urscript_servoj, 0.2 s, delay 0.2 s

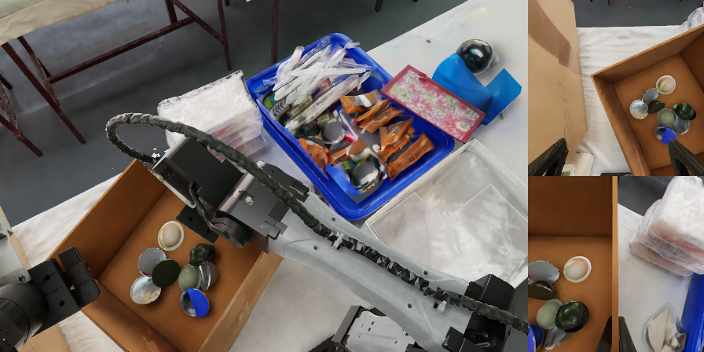R joints 25 78 75 -56 7 -5, 316 -30 217, 52 10 -85, 42 -89 15, 5. L joints 13 77 98 -84 7 11, 273 197 302, 47 -2 -88, -1 -100 2, 93. Camera 60 7 795, 38 -22 -90, -51 -86 0
servoj([0.4366, 1.3653, 1.3177, -0.9792, 0.1270, -0.0812]) # right
rq_move(241) # right
servoj([0.2210, 1.3375, 1.7018, -1.4635, 0.1197, 0.1994]) # left
rq_move(0) # left

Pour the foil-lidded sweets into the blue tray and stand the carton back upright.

servoj([0.4378, 1.3586, 1.3249, -0.9631, 0.1197, -0.0652]) # right
rq_move(255) # right
